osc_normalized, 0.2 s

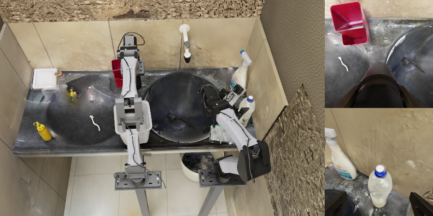R 255 -263 239, 47 -81 -34, -86 -51 3, 92. L 449 199 223, 37 0 -93, 1 -100 0, 58. Camera -437 95 1290, 54 -2 -84, -4 -100 0

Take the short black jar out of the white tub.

[0.000, 0.000, 0.000, 0.000, 0.000, 0.000, -1.00, 0.049, 0.006, -0.112, 0.000, 0.000, 0.000, -0.13]
